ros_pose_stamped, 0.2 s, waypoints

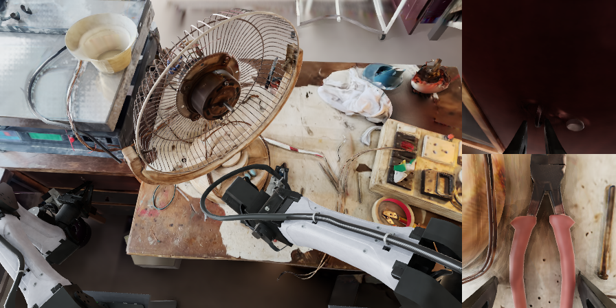R 245 -62 253, 32 -8 -94, -23 -97 1, 80. L 360 513 75, 95 -20 -22, 23 2 97, 16. Camera 58 3 960, 44 5 -89, 5 -100 -3
right_pose: {position: {x: 0.2455, y: -0.0625, z: 0.2530}, orientation: {x: 0.979, y: -0.111, z: 0.168, w: 0.024}}
right_gripper: {position: 0.0801}
left_pose: {position: {x: 0.3603, y: 0.5131, z: 0.0748}, orientation: {x: 0.589, y: 0.514, z: 0.378, w: 0.496}}
left_gripper: {position: 0.0158}

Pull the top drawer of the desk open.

right_pose: {position: {x: 0.2495, y: -0.0662, z: 0.2548}, orientation: {x: 0.979, y: -0.113, z: 0.166, w: 0.026}}
right_gripper: {position: 0.0799}
left_pose: {position: {x: 0.3679, y: 0.5191, z: 0.0760}, orientation: {x: 0.591, y: 0.517, z: 0.387, w: 0.483}}
left_gripper: {position: 0.0000}
